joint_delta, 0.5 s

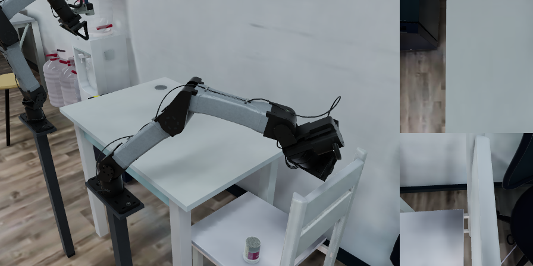R joints -58 138 127 -47 -42 -43, 401 -735 153, 78 2 -62, -1 -100 -4, 63. L joints 13 76 98 -85 5 12, 269 354 322, 47 1 -88, 0 -100 -1, 92. Camera -368 -1109 696, 58 65 -49, 74 -67 0

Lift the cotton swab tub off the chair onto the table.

R525283113592536414528
